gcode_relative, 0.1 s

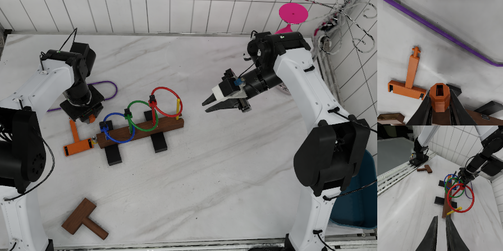R 347 -89 217, -26 84 -47, 89 40 23, 16. L 405 238 42, -5 0 -100, 68 -73 -3, 25. Camera 0 11 849, 42 -7 -90, -3 -100 6

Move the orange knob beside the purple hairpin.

T2 G91 G1 X0.1 Y0.2 Z-0.3 A0.0 B0.2 C0.0 S13.6
